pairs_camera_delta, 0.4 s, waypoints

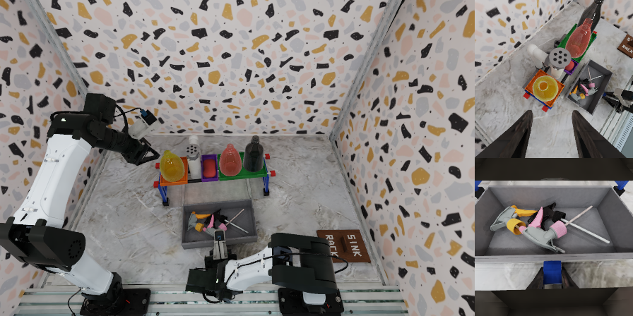R -59 322 826, -9 -22 97, 99 -8 7, 24. L -269 -23 731, 49 19 85, 65 57 -50, 54. Camera 873, 1 -64 -77

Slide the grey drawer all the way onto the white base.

R: position x=-1 y=-16 z=+2 rotation rx=+0.5 ry=-0.4 rz=-0.5 grip=-24 | L: position x=+0 y=+0 z=+0 rotation rx=+0.0 ry=-0.2 rz=+0.4 grip=-1
